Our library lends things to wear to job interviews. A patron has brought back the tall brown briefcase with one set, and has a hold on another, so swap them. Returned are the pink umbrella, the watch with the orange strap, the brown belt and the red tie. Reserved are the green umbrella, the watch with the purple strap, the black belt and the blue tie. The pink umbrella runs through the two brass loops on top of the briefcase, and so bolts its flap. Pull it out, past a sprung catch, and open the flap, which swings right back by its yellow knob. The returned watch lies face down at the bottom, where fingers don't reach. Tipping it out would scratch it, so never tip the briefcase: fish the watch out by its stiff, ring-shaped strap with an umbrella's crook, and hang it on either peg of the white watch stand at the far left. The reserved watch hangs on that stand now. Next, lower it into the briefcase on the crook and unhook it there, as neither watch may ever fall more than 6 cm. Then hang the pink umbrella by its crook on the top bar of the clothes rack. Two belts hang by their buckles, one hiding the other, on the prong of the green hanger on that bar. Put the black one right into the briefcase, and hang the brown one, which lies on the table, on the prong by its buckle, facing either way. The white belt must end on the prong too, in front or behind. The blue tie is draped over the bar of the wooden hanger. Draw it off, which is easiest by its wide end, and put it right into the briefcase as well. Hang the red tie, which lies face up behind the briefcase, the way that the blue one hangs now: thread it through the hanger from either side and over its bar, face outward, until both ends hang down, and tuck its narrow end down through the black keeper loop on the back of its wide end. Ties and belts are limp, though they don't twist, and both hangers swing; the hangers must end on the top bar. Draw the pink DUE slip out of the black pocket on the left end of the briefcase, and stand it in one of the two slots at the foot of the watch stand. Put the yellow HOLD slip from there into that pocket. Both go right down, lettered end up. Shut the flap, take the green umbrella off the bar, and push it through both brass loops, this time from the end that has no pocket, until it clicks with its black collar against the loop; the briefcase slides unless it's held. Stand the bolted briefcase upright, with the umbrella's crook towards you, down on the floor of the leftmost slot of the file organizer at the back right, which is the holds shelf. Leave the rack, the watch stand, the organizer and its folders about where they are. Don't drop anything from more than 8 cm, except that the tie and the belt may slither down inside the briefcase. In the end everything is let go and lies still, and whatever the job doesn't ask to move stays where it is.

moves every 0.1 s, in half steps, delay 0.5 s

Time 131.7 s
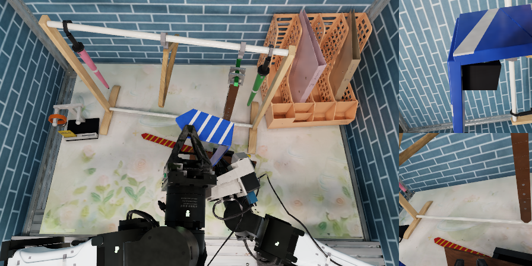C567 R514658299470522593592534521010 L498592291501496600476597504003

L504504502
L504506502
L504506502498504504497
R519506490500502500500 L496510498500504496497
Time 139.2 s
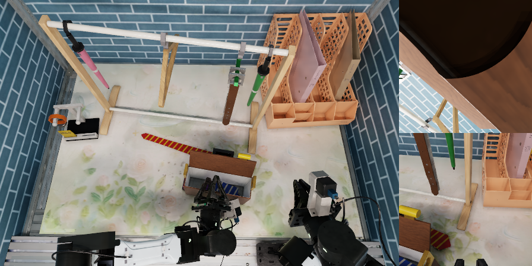C567 R562651284488541590599501512010 L510684291507506600439579499035

L424474489501494508500
L418488467498496502500
L410494450495496491500
L435514445470514465526
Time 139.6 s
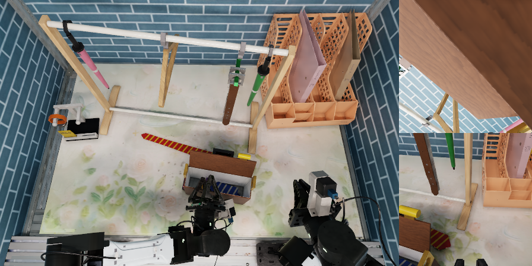C567 R562651284488541590599501512010 L505681291507506600437577499035

L458534452449528445526
L468544469434534437513
L471550477430534434500
L477552478428538434500
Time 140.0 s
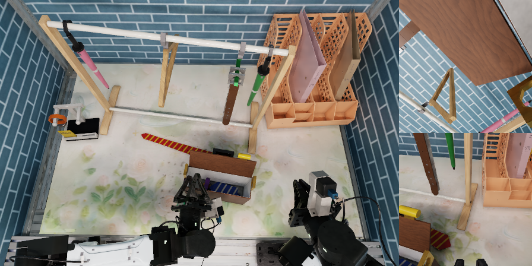C567 R562651284488541590599501512010 L495675289506507600438578498035

L491546475428542430500
L500540466426548430500
L505536459426552430500
L505536457424556434500
